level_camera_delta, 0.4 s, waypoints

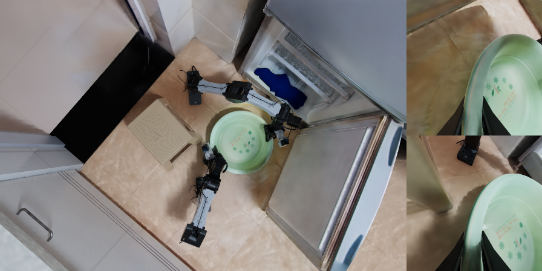R 62 1438 -2, 0 68 73, 90 -32 30, 25. L 371 1447 47, -17 72 -68, -91 -38 -18, 24. Camera 1529, 1 100 5, 100 -1 0

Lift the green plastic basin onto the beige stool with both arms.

R484421495501500499475 L479419507500504497476
